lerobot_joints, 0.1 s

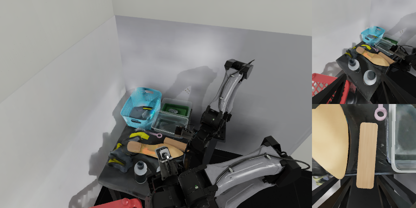R joints 69 85 41 -37 24 69, 148 -29 27, 42 -1 -91, -3 -100 0, 57. L joints 32 61 53 -67 63 73, 231 213 227, 57 -69 -45, -76 -64 1, 79. Camera 156 517 821, 20 -70 -69, -96 -28 0
{"right_j1.pos": 69.1, "right_j2.pos": 85.0, "right_j3.pos": 41.4, "right_j4.pos": -36.8, "right_j5.pos": 24.2, "right_j6.pos": 68.9, "right_grip.pos": 62, "left_j1.pos": 32.1, "left_j2.pos": 60.5, "left_j3.pos": 53.2, "left_j4.pos": -67.5, "left_j5.pos": 63.0, "left_j6.pos": 72.9, "left_grip.pos": 86}

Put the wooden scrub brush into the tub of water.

{"right_j1.pos": 69.1, "right_j2.pos": 87.2, "right_j3.pos": 40.4, "right_j4.pos": -34.0, "right_j5.pos": 25.0, "right_j6.pos": 69.1, "right_grip.pos": 63, "left_j1.pos": 32.1, "left_j2.pos": 60.5, "left_j3.pos": 53.2, "left_j4.pos": -67.5, "left_j5.pos": 63.0, "left_j6.pos": 72.9, "left_grip.pos": 87}
